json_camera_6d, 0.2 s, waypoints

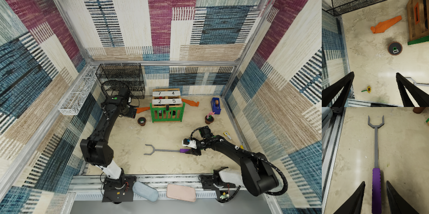R 179 293 845, -67 44 59, 7 -76 65, 46. L -235 46 841, -11 29 95, 97 22 5, 90. Camera 897, -2 -64 -77
{"right": {"position": [0.179, 0.293, 0.845], "rotation": [-0.735, -0.477, -0.482, 0.067, -0.758, 0.649], "gripper": 0.046}, "left": {"position": [-0.235, 0.046, 0.841], "rotation": [0.193, -0.933, 0.304, 0.975, 0.218, 0.051], "gripper": 0.090}}

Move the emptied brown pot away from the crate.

{"right": {"position": [0.179, 0.293, 0.845], "rotation": [-0.734, -0.478, -0.482, 0.067, -0.757, 0.650], "gripper": 0.046}, "left": {"position": [-0.201, 0.065, 0.886], "rotation": [0.240, -0.907, 0.346, 0.971, 0.219, -0.100], "gripper": 0.091}}
